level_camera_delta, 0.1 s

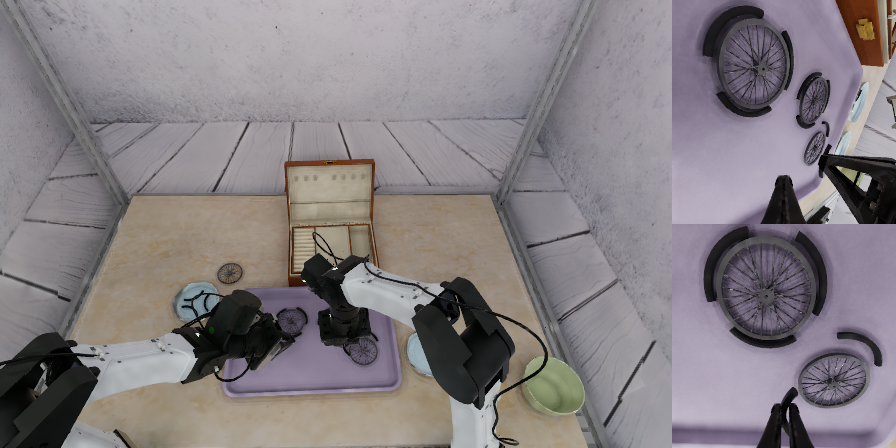R 25 820 376, 1 100 -2, 99 -1 12, 7. L -92 806 374, 62 69 37, 59 -72 36, 0. Camera 869, 1 75 66, 100 -1 0

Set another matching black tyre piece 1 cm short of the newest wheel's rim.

R495504499502505500495 L500500500
